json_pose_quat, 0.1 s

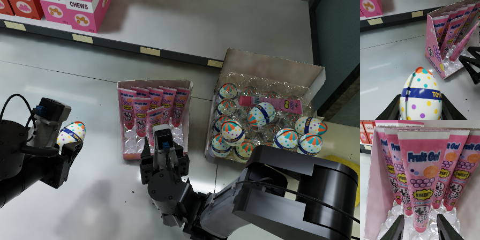R 289 -10 72, 96 19 -18, 20 -98 2, 44. L 246 164 147, 72 -38 -58, -46 -89 -1, 49. Camera -29 11 700, 51 -10 -86, -4 -99 10
{"right": {"position": [0.289, -0.010, 0.072], "rotation": [0.057, -0.765, -0.084, -0.636], "gripper": 0.044}, "left": {"position": [0.246, 0.164, 0.147], "rotation": [0.108, 0.862, -0.214, 0.447], "gripper": 0.049}}

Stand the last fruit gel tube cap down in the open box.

{"right": {"position": [0.269, -0.035, 0.112], "rotation": [0.087, -0.785, 0.029, -0.612]}, "left": {"position": [0.246, 0.165, 0.147], "rotation": [0.107, 0.863, -0.213, 0.446], "gripper": 0.042}}
